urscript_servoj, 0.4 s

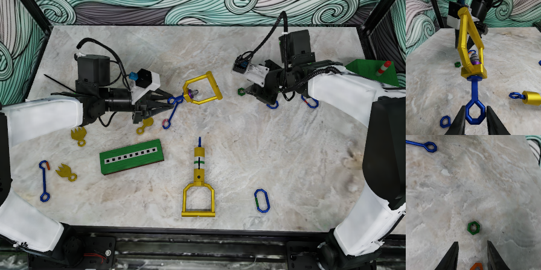R joints 13 110 72 -18 -24 -56, 445 -131 81, 41 51 -76, 91 -31 28, 33. L joints -10 102 52 6 60 44, 359 90 128, 19 -92 -33, -98 -18 -8, 25. Camera -2 -18 698, 42 3 -91, 2 -100 -2
servoj([0.2350, 1.9157, 1.2571, -0.3193, -0.4125, -0.9823]) # right
rq_move(164) # right
servoj([-0.1813, 1.7812, 0.9110, 0.1093, 1.0461, 0.7720]) # left
rq_move(187) # left

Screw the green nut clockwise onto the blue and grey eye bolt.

servoj([0.1783, 1.9879, 1.3117, -0.3553, -0.4997, -0.8413]) # right
rq_move(167) # right
rq_move(255) # left
